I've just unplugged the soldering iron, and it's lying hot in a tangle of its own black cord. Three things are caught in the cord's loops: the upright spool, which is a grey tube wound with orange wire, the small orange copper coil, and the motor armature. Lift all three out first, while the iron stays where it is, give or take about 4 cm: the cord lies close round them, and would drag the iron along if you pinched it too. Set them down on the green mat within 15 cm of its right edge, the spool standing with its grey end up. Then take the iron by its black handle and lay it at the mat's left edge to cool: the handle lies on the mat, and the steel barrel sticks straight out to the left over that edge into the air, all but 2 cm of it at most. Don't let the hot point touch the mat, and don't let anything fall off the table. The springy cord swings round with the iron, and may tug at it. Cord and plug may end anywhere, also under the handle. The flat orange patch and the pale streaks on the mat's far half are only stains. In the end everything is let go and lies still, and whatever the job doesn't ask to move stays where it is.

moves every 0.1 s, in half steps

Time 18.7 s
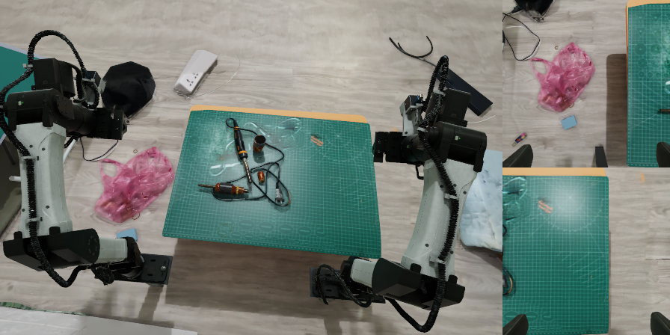C563 R584664345507587548600496491094 L407664359504588547600499493094

R481508507500496500468
R463518517500492500468
R430534533498486500484
R409540547500482500500
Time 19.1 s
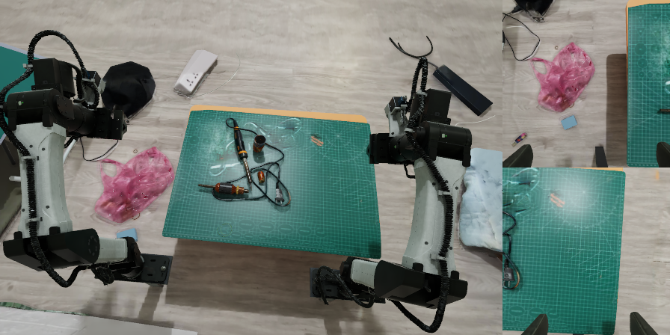C563 R576668347502589546600498500063 L407664359504588547600499493094

R398542558504482500500
R397548566504484500500
R397548570504486500500
R395548574506486500500
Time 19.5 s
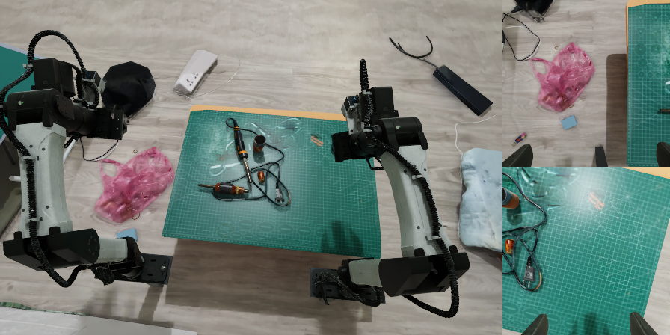C563 R556677354494590542599499517063 L407664359504588547600499493094

R393548574506484500500
R393548572506484500500
R391548574506484500500
R387546575508482501500
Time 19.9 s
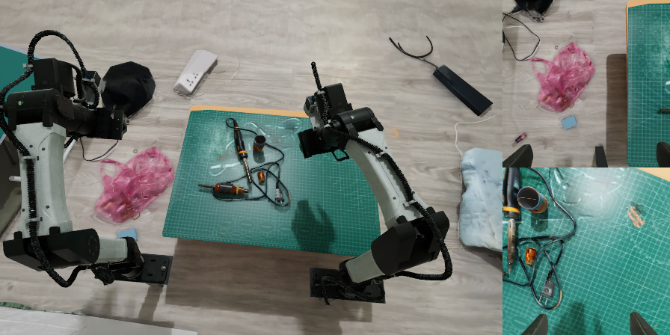C563 R538689363489592538595499531063 L407664359504588547600499493094

R385540575508482501500
R382528579512480503500
R384526583514482505500
R388534581513482507500
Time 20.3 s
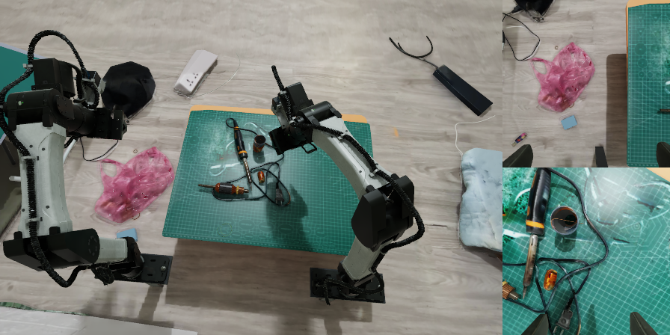C563 R520699372485593535591499542063 L407664359504588547600499493094

R409554573510486505500
R425566568510490505500
R446564556510494505500
R456556551511496507500
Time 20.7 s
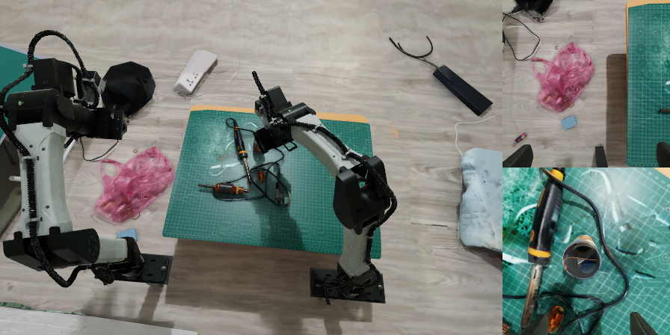C563 R511711380483592534589499546063 L407664359504588547600499493094

R469532536511496507500
R478518522508496505500
R485508511504496504500
R486506507
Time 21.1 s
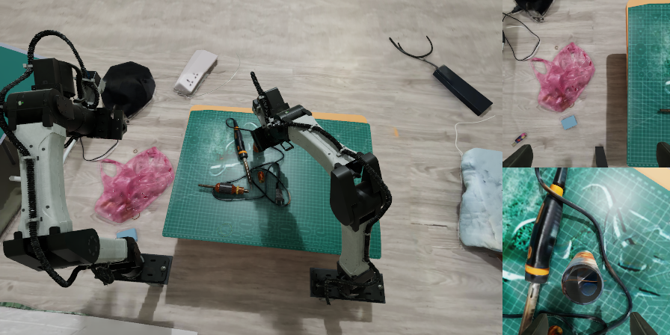C563 R509714383481591537589499546063 L407664359504588547600499493094

R488506505
R490506505
R490506505
R490506505
R490506505
R490506505
R492504503
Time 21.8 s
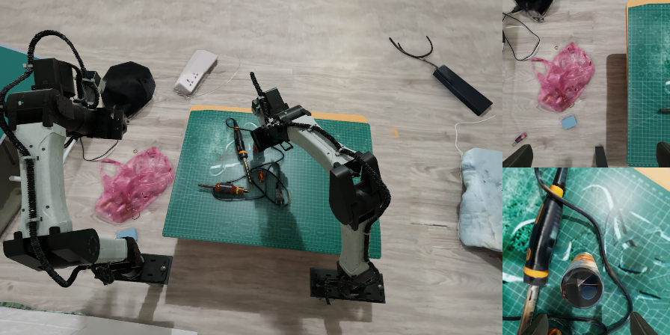C563 R509715383481591537588499547063 L407664359504588547600499493094

R492500501
R494498500
R494498500
R494498500
R494498498
R494498498
R494498498
R494498498
R494498498
R496498498
hold
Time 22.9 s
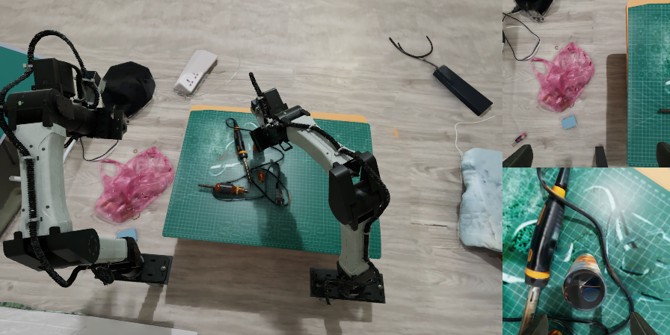C563 R508715383481591538588499547063 L407664359504588547600499493094

hold
hold
R494514502
R488530507
R487542509
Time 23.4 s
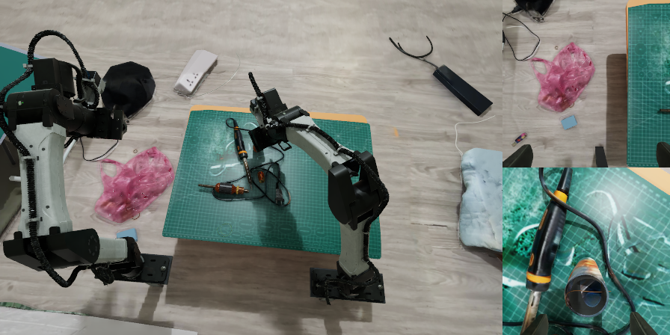C563 R507716385480590539588499548063 L407664359504588547600499493094

R491550509
R494546506
R496532506
R496524506
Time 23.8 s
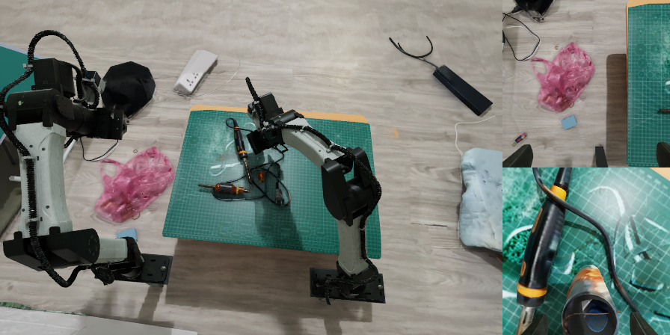C563 R506722386480590538588499548063 L407664359504588547600499493094

R498522506
R498526504
R500528502
R500528502
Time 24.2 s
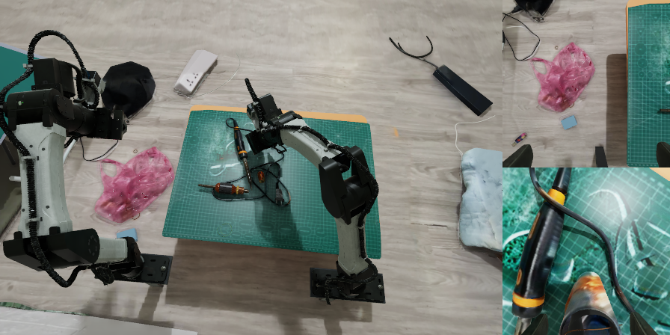C563 R505724387480590538588499548063 L407664359504588547600499493094

R500524500
R502520500498502498460
R502514498498502498460
R504512496498502498460
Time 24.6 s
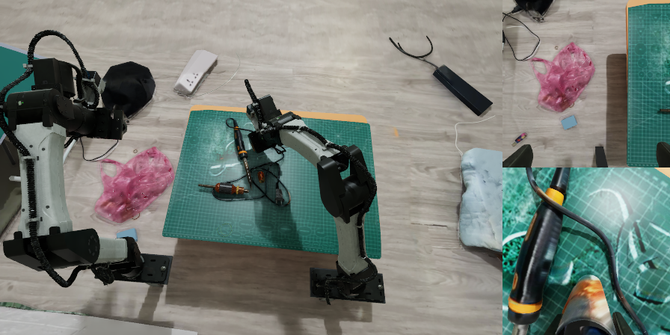C563 R505725388480590538588499548037 L407664359504588547600499493094

R504512496498502498464
R504512496498502498464
R504512496498502498464
R504512496
R504512496
R504512496
R502512496
R502512496
R502512496
R502512496
R502512496
R505486492
R507462487
R510420479
R516378473
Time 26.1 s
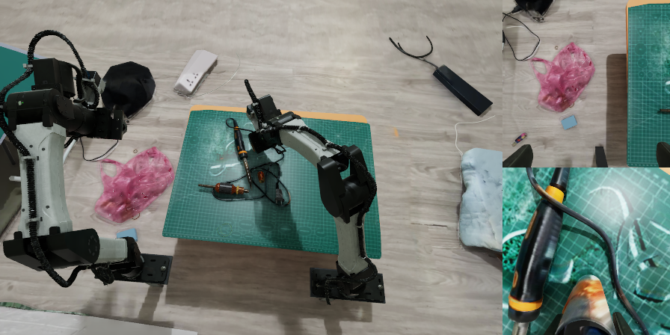C563 R505725386481591536588499548037 L407664359504588547600499493094

R538346473500506500490
R559318480506508504490
R602342490508516503490
R639378502508524503490
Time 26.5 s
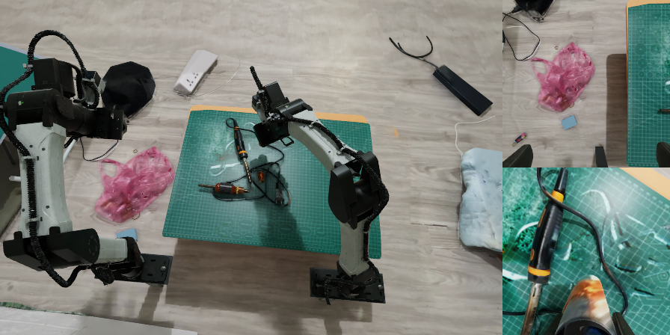C563 R512709385482591537589499545037 L407664359504588547600499493094

R665422510504528502490
R669454505500528500490
R658466498498524500490
R648464497502520500490
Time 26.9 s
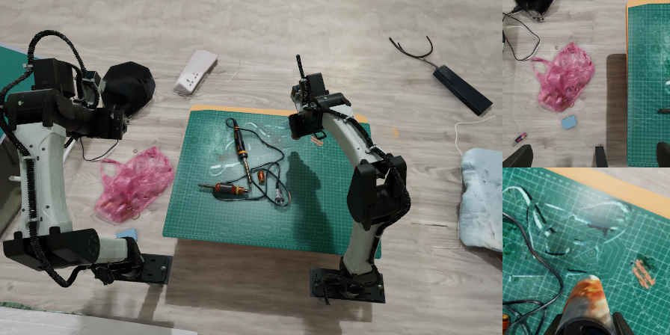C563 R539708389490592538596499528037 L407664359504588547600499493094

R644454499504520502490
R644448501508520501490
R643448503508520501490
R643450503508520501490
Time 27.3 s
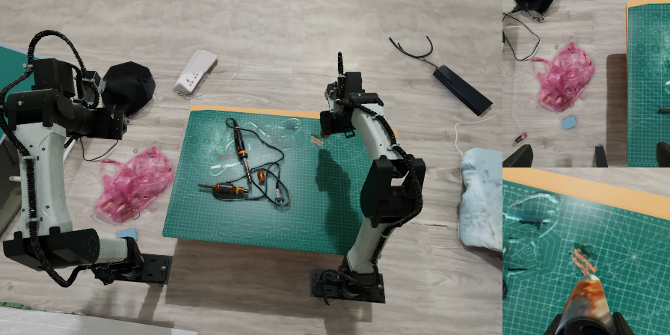C563 R563708392496592539599499513037 L407664359504588547600499493094

R625476507508516501490
R607502512508514501490
R565538517508506501490
R532574522506500502490
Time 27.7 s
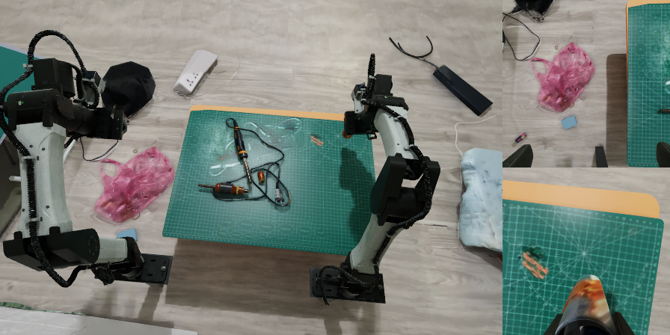C563 R579712392500592540600499504037 L407664359504588547600499493094

R512586521
R504574526506498502490
R506538528512498501490
R506512528516498501490
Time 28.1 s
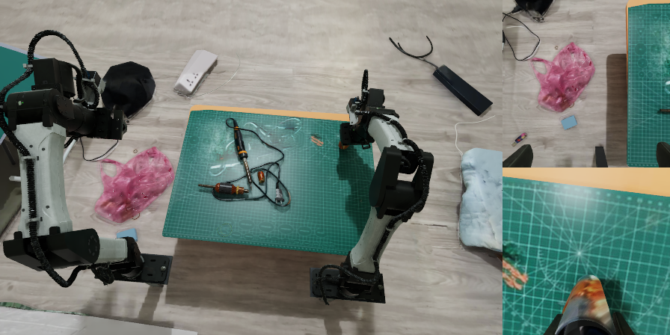C563 R580725392499593536600500504037 L407664359504588547600499493094

R506506526514498501490
R506504526514498501490
R506504526512498501490
R506504526512500501490
R506504526512498501490
R506504526512500501490
R506504526512500501490
R506504528512500501490
R506504522510500501514
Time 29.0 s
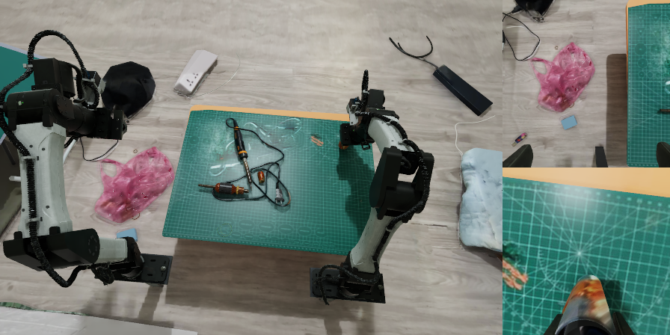C563 R580725392499593537600499504037 L407664359504588547600499493094

R503502516508500499500
R503502512506500500500
R502498500500500500492
R500494494
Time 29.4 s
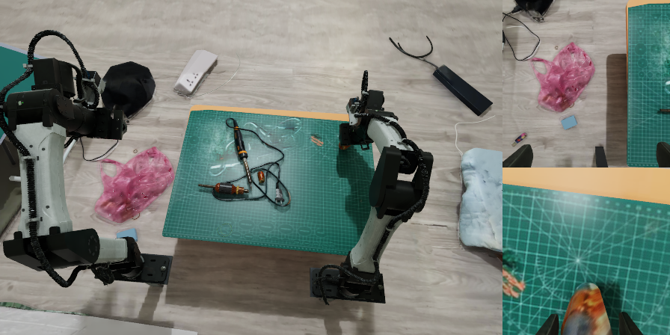C563 R580726393499592539600499504044 L407664359504588547600499493094

R499494492496500500504
R499490490496500500516
R499488490496500500513
R501466482496500500519
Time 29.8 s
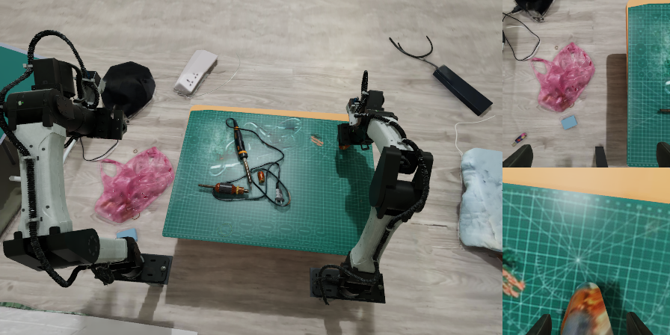C563 R580727393499592539600499504061 L407664359504588547600499493094

R500444474496500500515
R503402460496500500507
R504358452
R492328448504490498500
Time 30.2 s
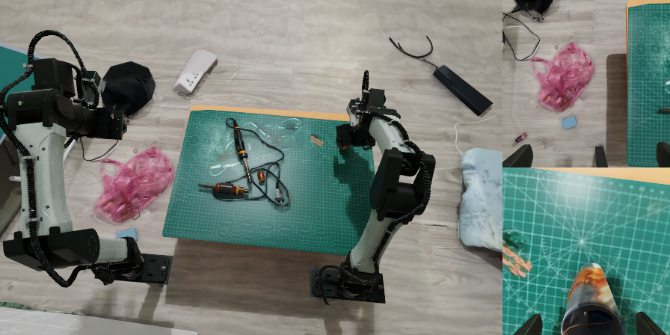C563 R579721389499594535600500505072 L407664359504588547600499493094

R480320443504480494500
R451374435495462490500
R425428429487448487500
R408468429483440485500
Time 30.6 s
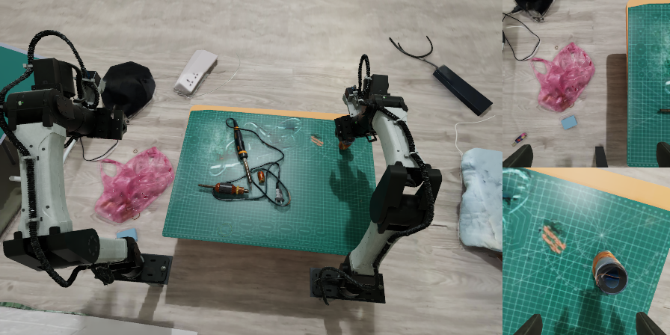C563 R571706384496594535597496523072 L407664359504588547600499493094

R409478433483436483500
R419474436487436481481
R423474436486436479481
R425474437488436479490
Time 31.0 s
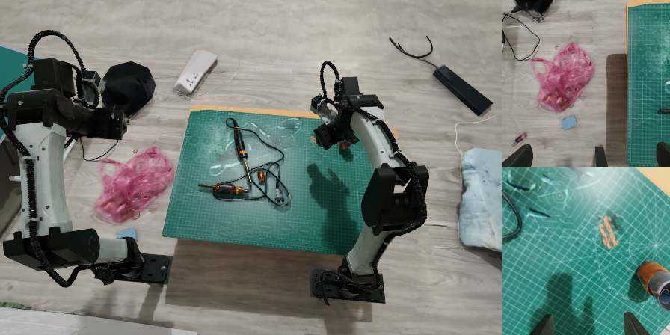C563 R554707379491596527583493555054 L407664359504588547600499493094

R429474439488436479500
R434474443488438477500
R434474447488438477500
R434478451488438477500
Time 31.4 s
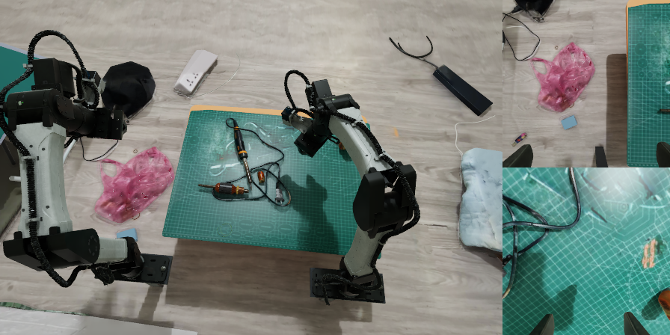C563 R539706372490597520560489580054 L407664359504588547600499493094

R436488451484438475500
R440496448482438473500
R440496448482438473500
R442494448484438473500
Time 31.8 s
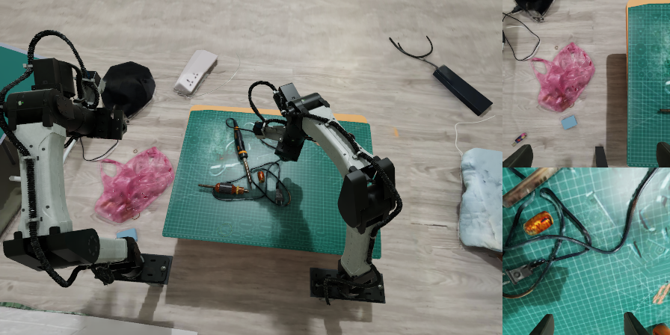C563 R524708368493599513529490595054 L407664359504588547600499493094

R442492448484438473500
R444504448484438471500
R446516450484438471500
R469548458484450475500
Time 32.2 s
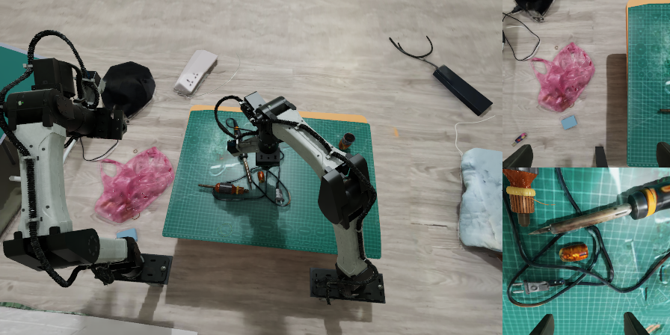C563 R509712362498600507496493600054 L407664359504588547600499493094

R490570469486464477500
R511572483491480483500
R518574495495490486500
R520546502499496492500
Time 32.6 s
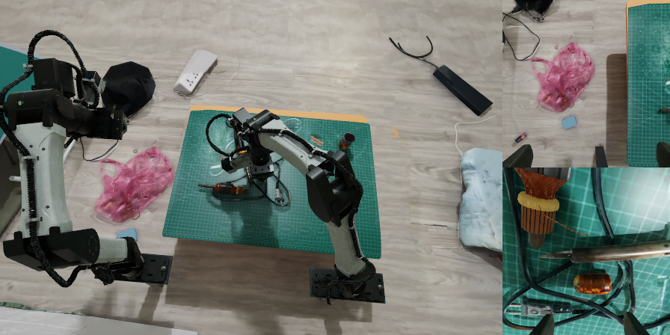C563 R507724359504600501485500599054 L407664359504588547600499493094

R517518507502498494500
R517498507504498494500
R516492503502498494500
R520492500499500492500
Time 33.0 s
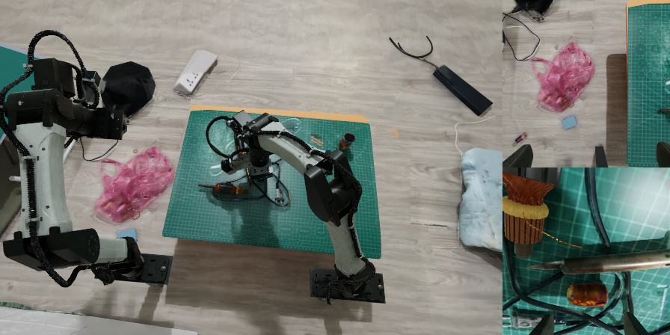C563 R506726360503600503484498599054 L407664359504588547600499493094

R522492498497500492500
R522492496497500492500
R522492496497500492500
R522492496497500492500
R522492496497500492500
R522492496497500492500
R520492495497500492500
R518492493497500492500
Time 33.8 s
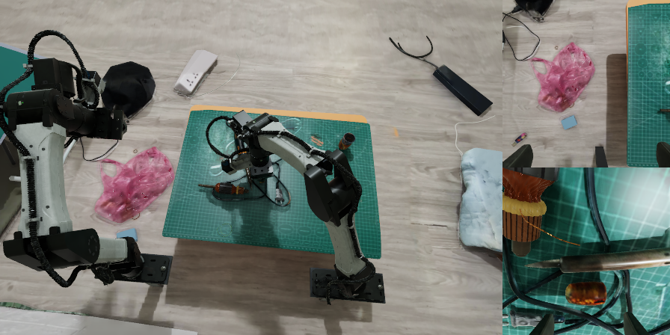C563 R506726360504600504483497599054 L407664359504588547600499493094

R516492493498500494500
R513492491496500494500
R513492491496500496500
R513492491
R511492491
R511492491
R511492491
R511492491
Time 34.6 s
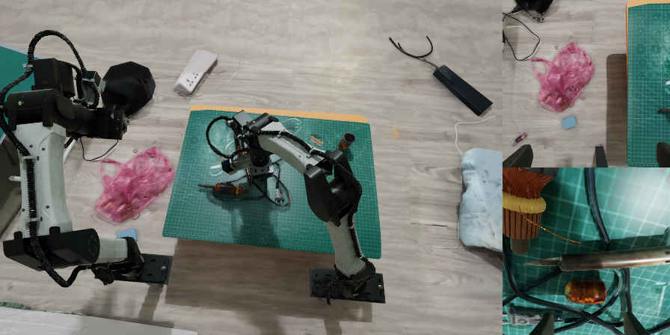C563 R507726360504600504483497598054 L407664359504588547600499493094

R511494491
R512492493
R508494495
R508494497
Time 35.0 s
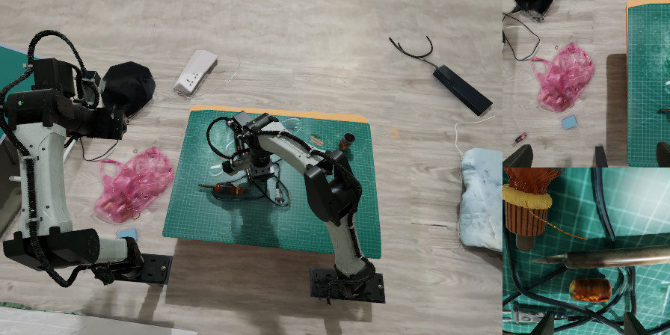C563 R507726359505600503483498598054 L407664359504588547600499493094

R506494498
R506494498
R512508497
R516524497
R514536497
R505536508
R495530516506500504500
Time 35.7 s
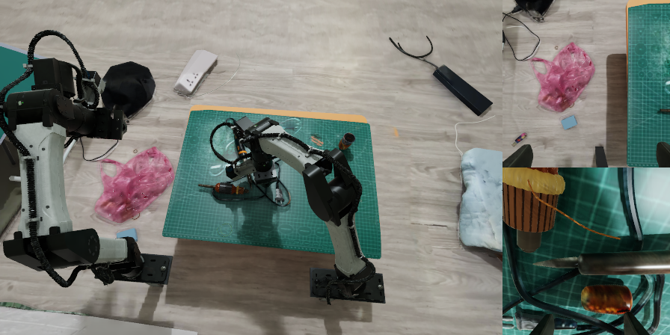C563 R510731357508600499483502598054 L407664359504588547600499493094

R491524517508500505500
R495528514506500504500
R495530512
R495528512
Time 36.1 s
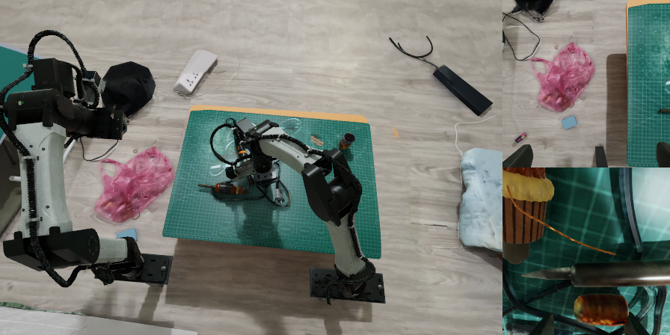C563 R510733358507600501483500598054 L407664359504588547600499493094

R495532512
R497536512
R497534510
R497528510
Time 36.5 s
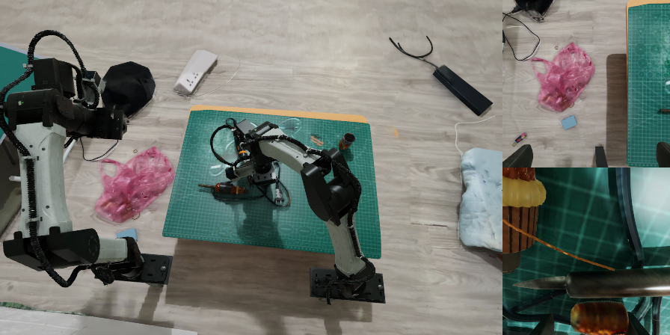C563 R510734358507600502482500598054 L407664359504588547600499493094

R497526510
R497524508502502502460
R497524508502502502460
R497524510502502502467
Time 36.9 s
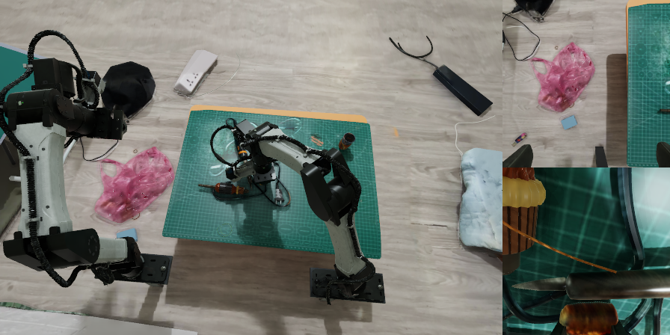C563 R510734358507600502482500598029 L407664359504588547600499493094

R497524510502502502472
R497524510502502502472
R497524510502502502472
R497524508
R497524510
R498522506
R498522506
R498522506
R498522506
R498522506
R498522506
R499496508
R497472508
R497430510
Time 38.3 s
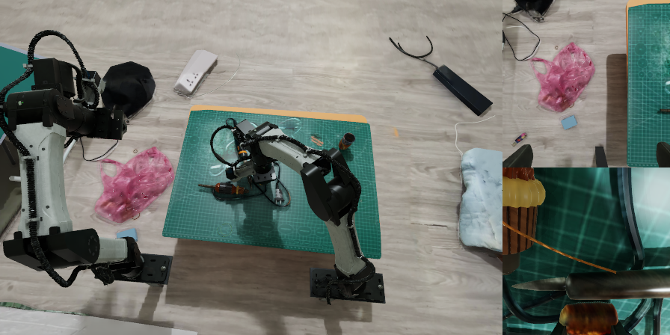C563 R509734358507600502482500598029 L407664359504588547600499493094

R493388515
R513360513502510502490
R542356499498520500490
R589394487494540500490
